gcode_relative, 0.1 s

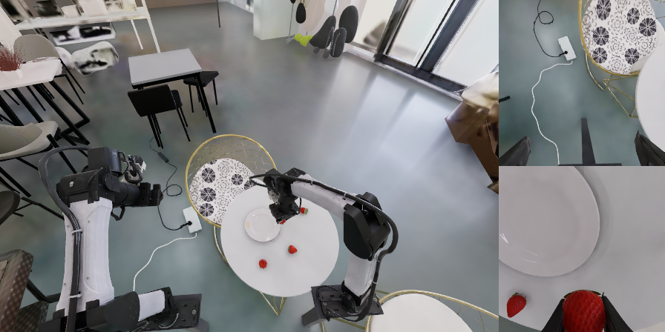R 279 -112 92, -4 2 -100, 35 -94 -3, 30. L 271 349 307, 48 -1 -88, 0 -100 1, 92. Camera -103 32 837, 68 -3 -74, -5 -100 -1

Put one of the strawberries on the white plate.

T1 G91 G1 X5.2 Y16.9 Z-5.5 A-0.3 B0.4 C-6.3 S29.1
